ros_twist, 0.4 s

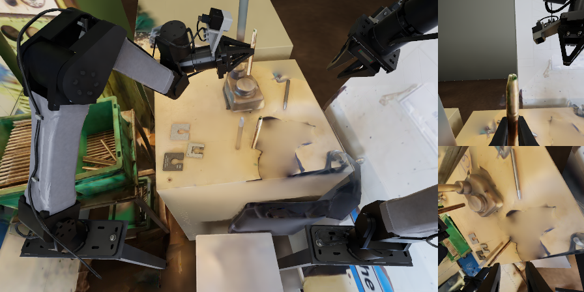R 319 -255 219, 26 36 -90, -38 -82 -44, 29. L 428 -71 186, 18 -98 11, -98 -19 -6, 13. Camera -77 -5 535, 53 1 -85, 2 -100 1

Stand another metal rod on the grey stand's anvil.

right_twist: {linear: {x: 0.000, y: 0.000, z: 0.000}, angular: {x: 0.00, y: 0.00, z: 0.00}}
right_gripper: {position: 0.030}
left_twist: {linear: {x: 0.000, y: 0.000, z: -0.003}, angular: {x: 0.01, y: 0.00, z: -0.01}}
left_gripper: {position: 0.000}
